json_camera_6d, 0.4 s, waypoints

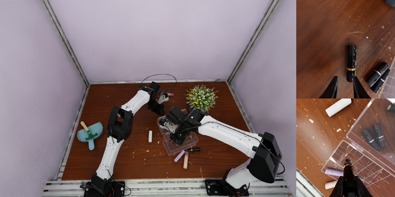R 141 210 792, -17 52 84, 54 -66 51, 18. L 84 98 975, 48 57 67, 65 28 -71, 26. Camera 868, -2 -63 -78
{"right": {"position": [0.141, 0.210, 0.792], "rotation": [-0.822, -0.543, 0.170, 0.544, -0.663, 0.514], "gripper": 0.018}, "left": {"position": [0.084, 0.098, 0.975], "rotation": [0.586, -0.775, 0.236, 0.650, 0.276, -0.708], "gripper": 0.026}}

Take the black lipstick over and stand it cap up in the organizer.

{"right": {"position": [0.140, 0.222, 0.808], "rotation": [-0.822, -0.544, 0.170, 0.544, -0.660, 0.519], "gripper": 0.000}, "left": {"position": [0.084, 0.098, 0.975], "rotation": [0.586, -0.775, 0.236, 0.650, 0.276, -0.708], "gripper": 0.026}}
